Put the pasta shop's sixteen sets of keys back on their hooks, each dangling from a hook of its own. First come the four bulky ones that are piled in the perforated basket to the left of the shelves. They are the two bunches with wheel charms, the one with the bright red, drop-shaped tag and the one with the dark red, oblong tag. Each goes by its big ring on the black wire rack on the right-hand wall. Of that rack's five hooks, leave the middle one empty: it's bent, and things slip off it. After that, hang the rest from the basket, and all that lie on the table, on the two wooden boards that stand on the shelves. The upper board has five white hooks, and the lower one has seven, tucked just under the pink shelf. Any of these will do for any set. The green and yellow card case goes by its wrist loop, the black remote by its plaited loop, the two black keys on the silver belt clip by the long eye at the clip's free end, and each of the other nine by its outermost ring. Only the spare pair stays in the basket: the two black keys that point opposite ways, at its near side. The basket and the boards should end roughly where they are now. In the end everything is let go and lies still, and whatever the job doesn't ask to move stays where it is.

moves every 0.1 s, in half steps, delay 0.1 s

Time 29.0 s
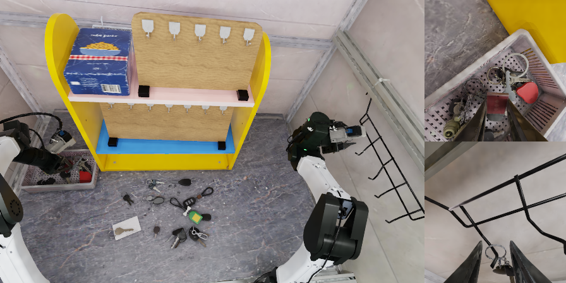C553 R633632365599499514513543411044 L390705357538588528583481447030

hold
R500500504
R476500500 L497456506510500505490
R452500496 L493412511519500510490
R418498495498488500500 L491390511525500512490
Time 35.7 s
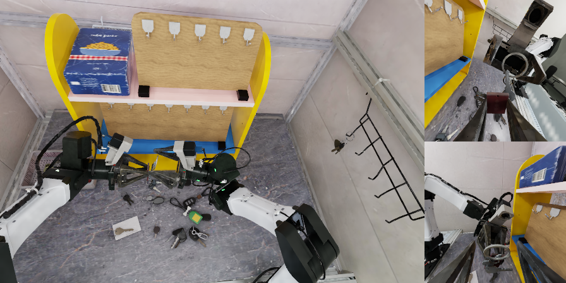C553 R475637330402484506506501600066 L472651330599510509513459410029

hold
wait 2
R500500498500498500493
R500500498500498500493
R500500498500498500486
R500498498500498500486
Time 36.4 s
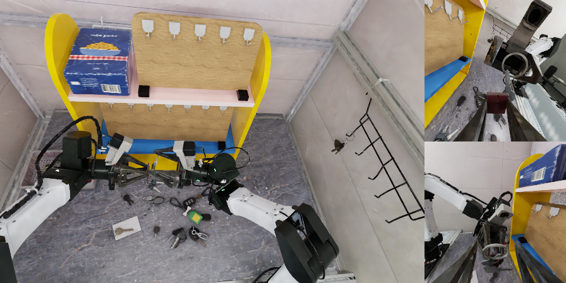C553 R475637330401484506506501600056 L472651330599510509513459410029

R500498498500498500486
R500498498500498500486
R500498498500498500486
R500498498500498500486
R500498498500500500486
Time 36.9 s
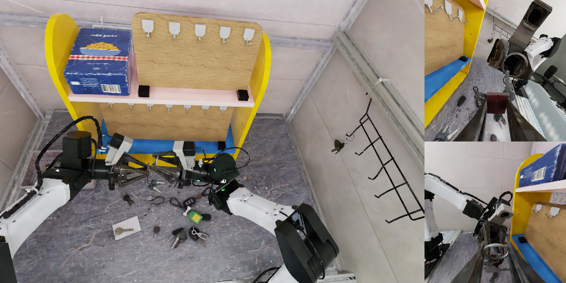C553 R475637330401484506506501600036 L472651330599510509513459410029

R500498498500500500493
R500498498500500500493
R500498498500500500493
hold
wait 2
L500500500500500500514
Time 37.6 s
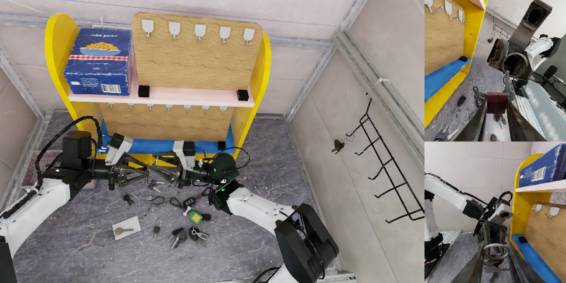C553 R475637330401484506506501600035 L472651330599510509513459410029

L500500500500500500512
L500500500500500500508
R502496498
R502494500
R502494500
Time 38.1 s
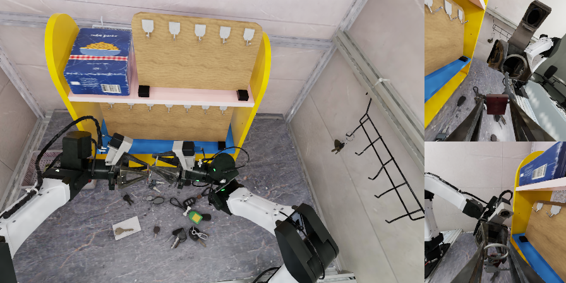C553 R474638330401485506506502600035 L472651330599510509513459410040

R524498500 L490500499
R546500500 L480498498
R558494521486514499490 L468498497
R564484544472528498490 L458500494
R562472570454544496490 L459504490
R562480590438558495490 L465512487494506497500
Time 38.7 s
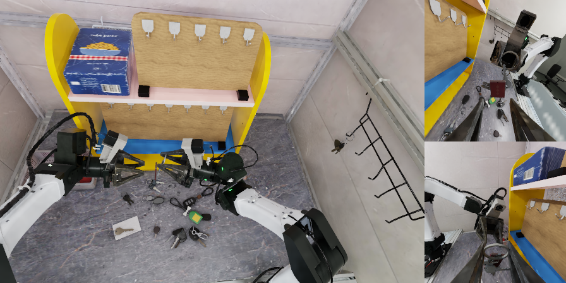C553 R482635333402486514513510599035 L467648331599512512516464408040

R571496603428570492490 L469522485490506497500
R583502606425576489490 L469528487486504497500
R606508594425582489490 L459530486488500501500
R621514581427586490490 L451528492492498503500
R641524560431588488490 L419554507496490526500
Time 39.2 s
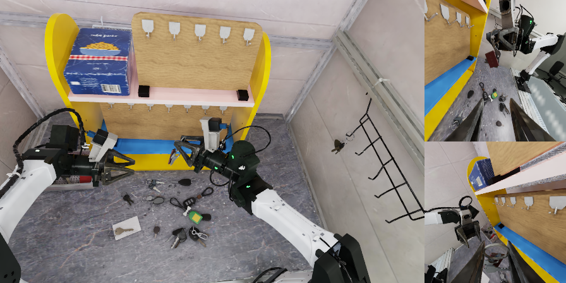C553 R495632348417506555551545573035 L460649332598515513517466407040

R653530545435590486490 L392584519496482548500
R670536531439594483490 L368608515494480564500
R681538520443596481490 L359616506490484571500
R692538509450598480490 L353618501485490575500
R699540497452598478490 L352616499479496575500
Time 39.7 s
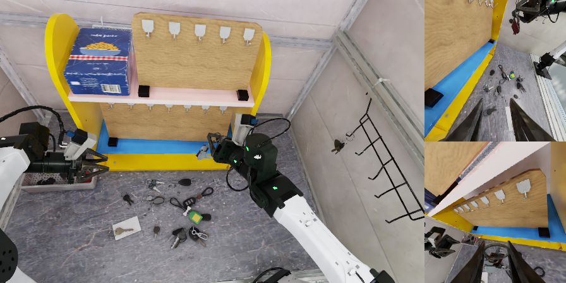C553 R519634353451534580579556524035 L438659337586543527538480410040

R704534486458598472490 L347612501473500574500
R707528476460598470490 L345608503470502572500
R706518468467598465490 L345606507464504567507
R704514464467598461490 L347604509462504565507
R700512467468598455490 L348606513460504563510
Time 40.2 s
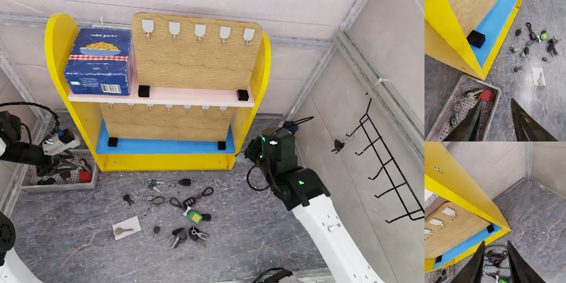C553 R557635351512557581582541459035 L405675346553581526548497412046

R697514469468596451490 L352606513459502561506
R693508469469594445490 L356606512457500558508
R687498468469592441490 L361606506457498556505
R681484470469588437490 L378598493459498551506
R678476467468584433490 L393590481460498545500
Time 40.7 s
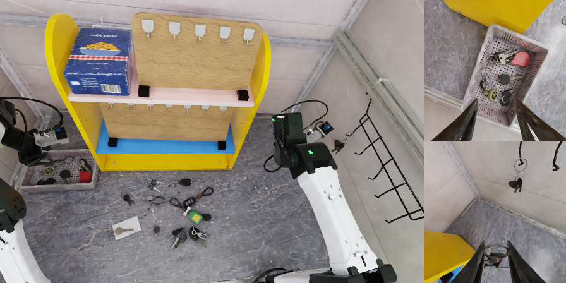C553 R590635351565558548552511416035 L377689357517597515548505412058

R666470460466576431490 L418572471465498533500
R654462457466568429490 L438560469470496525500
R628460461468554435490 L463548465473498514500
R607460465471542443490 L479540466477498506500
R575468472476526458490 L489538469480498500500
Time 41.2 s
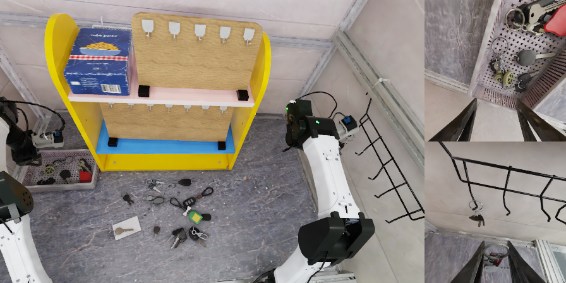C553 R617632349592537509515487402035 L367694357500600508548507412060

R552474476481516468490 L495540467480498496500
R532480483484508477490 L497538470482498496500
R521488488484506481490 L496538472482498496500
R515490485485506485490 L498536476484498497500
R514488483485506485490 L502528480488498497500
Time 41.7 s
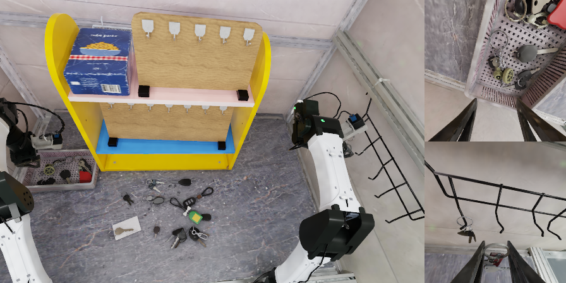C553 R622631349595530505510484402035 L366696355499600503548503412060

R514490481487506485490 L503514490494500497500
R514490481487506487490 L502502496
R514492483487506489490 L500494502
R509492487491504491490 L500494502
R505496492493502493490 L500494502
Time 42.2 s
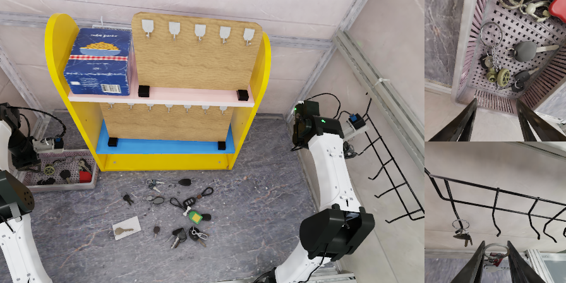C553 R623629347597526501507480402035 L366700353501600499548498412060

R500500496494500497490 L500494502
L500494502
L500494502
L500494502
L502494502
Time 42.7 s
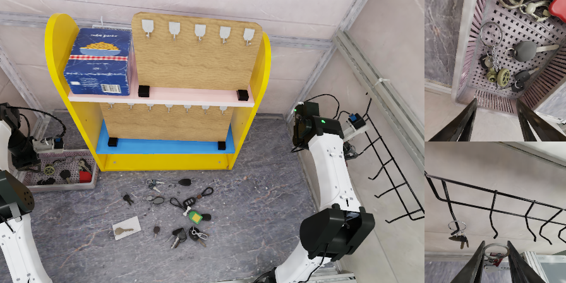C553 R624629346597524500506477403035 L366700353501600499548498412060

L502494502
R504504500 L503482512510494497500
R508506501 L506470523521490494500
R514504501 L512476523525484486500
R516498501508500501490 L516480523526480482500
R518494502510500501490 L518488528526478480500
R518494504512500501490 L519498530524478480500
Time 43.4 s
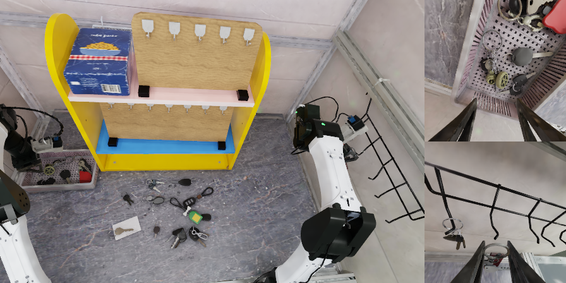C553 R626631346597524499506473404035 L367699353507600504553500415060

R515494507510498501490 L520512528519482486500
R515494507510498501490 L516514527517486489500
R513494509510498503490 L510510527516490495500
R515492509512498503490 L506504529514494497500
R513494509512498503490 L506498525514494499500
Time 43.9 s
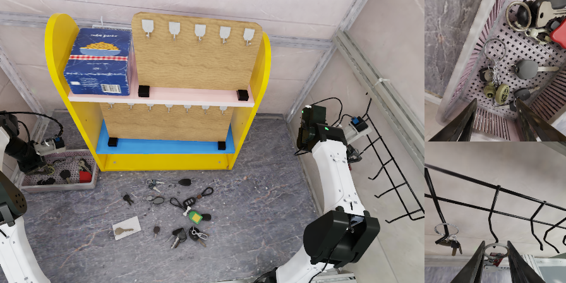C553 R629632346597523498505473404035 L370706354514599509559499420060

R513496509512498503490 L506496525512496499500
R513496509512496503490 L509518509504496496500
R515496509512496505490 L512534499496496496500
R515496511512496505490 L512532497496496496500
R517494514514496505490 L510522501496496496500
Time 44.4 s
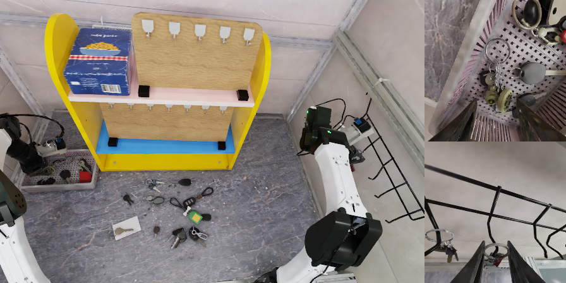C553 R632632346598522497504472404035 L370709355515598510560499420060

R513500515514494505490 L508518505
R513506515514494505490 L508516505
R509508517513494507490 L507516507
R509508517515494507490 L507516507
R505506516514494505490 L507516507
